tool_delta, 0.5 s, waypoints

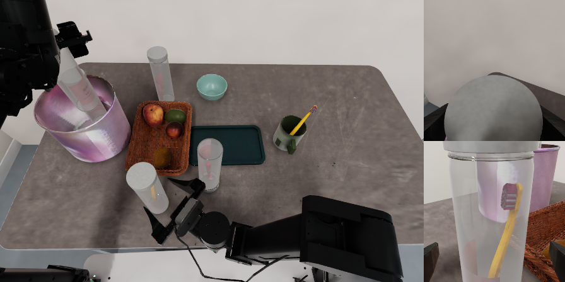R -118 562 184, -81 10 57, 57 0 82, 87. L -331 291 408, -47 37 80, 87 2 50, 65. Camera 700, 2 85 53, 100 -2 0

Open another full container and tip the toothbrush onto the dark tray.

R494498535501498500460 L408523580495489502459
